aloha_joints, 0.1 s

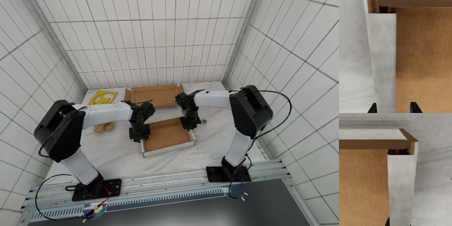R joints 36 98 63 -55 1 22, 255 -162 37, 1 -2 -100, 14 -99 2, 8. L joints -43 97 62 -54 1 -51, 211 105 42, 0 -2 -100, 15 -99 2, 29. Camera -164 -1 675, 66 -7 -75, -11 -99 0
[-0.748, 1.690, 1.081, -0.946, 0.014, -0.895, 0.31, 0.623, 1.714, 1.106, -0.966, 0.023, 0.379, 0.09]

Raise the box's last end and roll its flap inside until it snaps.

[-0.753, 1.658, 1.198, -1.108, -0.007, -0.908, 0.32, 0.622, 1.712, 1.108, -0.970, 0.006, 0.373, 0.00]
